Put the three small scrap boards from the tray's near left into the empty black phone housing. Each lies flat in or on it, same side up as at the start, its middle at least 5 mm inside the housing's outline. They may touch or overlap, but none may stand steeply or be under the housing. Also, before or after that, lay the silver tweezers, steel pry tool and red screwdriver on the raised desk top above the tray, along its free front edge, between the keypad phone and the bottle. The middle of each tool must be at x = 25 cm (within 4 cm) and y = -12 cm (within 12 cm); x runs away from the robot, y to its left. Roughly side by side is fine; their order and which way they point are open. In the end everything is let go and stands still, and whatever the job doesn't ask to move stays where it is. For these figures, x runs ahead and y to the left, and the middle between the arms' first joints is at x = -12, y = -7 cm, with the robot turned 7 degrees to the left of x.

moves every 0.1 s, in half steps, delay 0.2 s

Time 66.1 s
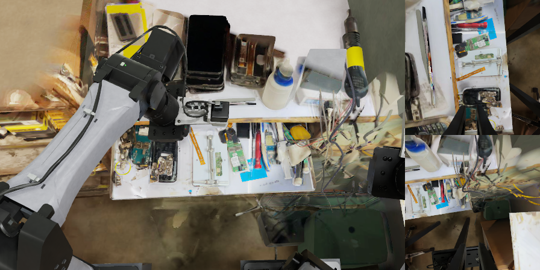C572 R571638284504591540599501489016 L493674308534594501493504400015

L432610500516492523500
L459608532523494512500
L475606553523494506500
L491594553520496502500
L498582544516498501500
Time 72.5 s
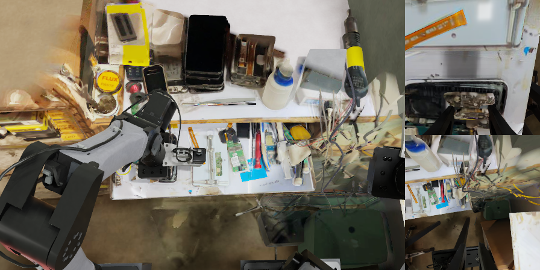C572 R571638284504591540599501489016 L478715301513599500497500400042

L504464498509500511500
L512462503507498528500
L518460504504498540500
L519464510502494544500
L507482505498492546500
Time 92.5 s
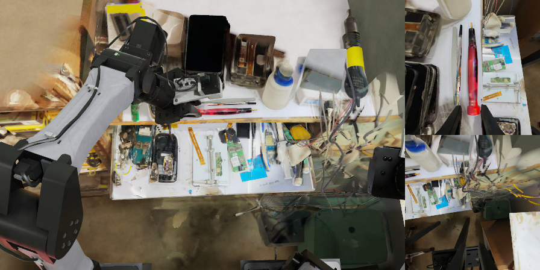C572 R571638284504591540599501489016 L500675323563577505502505400025

L451418430508502497500
L458446432
L468460441
L484476457498506498500
L493484469498506496500
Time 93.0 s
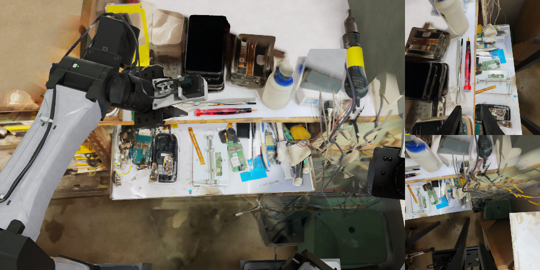C572 R571638284504591540599501489016 L492660315564576512504513401025

L498486476500506496500
L500484480500504496500
L500484482502504496500
L500484482502504496500
L501484484501504494500
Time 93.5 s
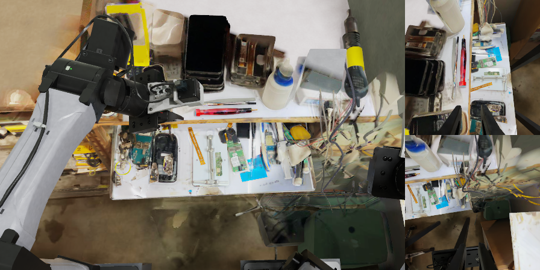C572 R571638284504591540599501489016 L491660314563577511503511401025

L501486490501504494500
L501492494
L504498498
hold
hold
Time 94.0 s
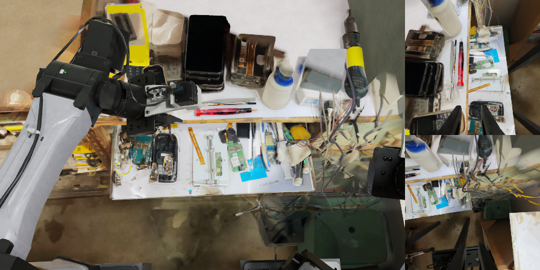C572 R571638284504591540599501489016 L491658312565575510502512401025

hold
hold
hold
hold
hold
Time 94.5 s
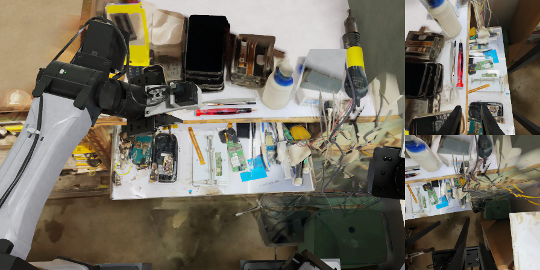C572 R571638284504591540599501489016 L491658312566575510501512401025

hold
hold
hold
hold
hold
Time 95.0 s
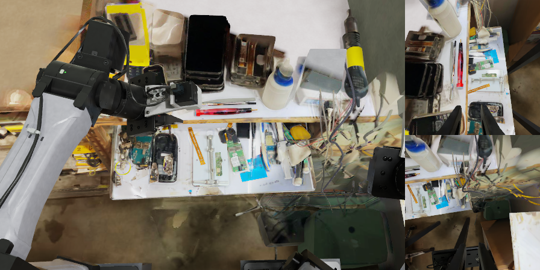C572 R571638284504591540599501489016 L491658312566575510501512401025

hold
hold
hold
hold
hold
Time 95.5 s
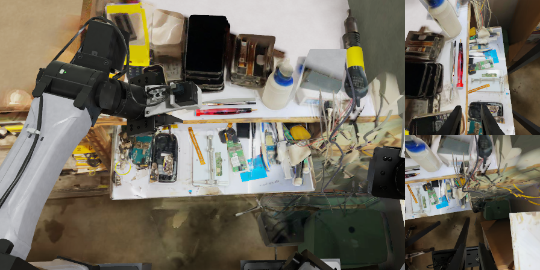C572 R571638284504591540599501489016 L491658312566575510501512401025

done
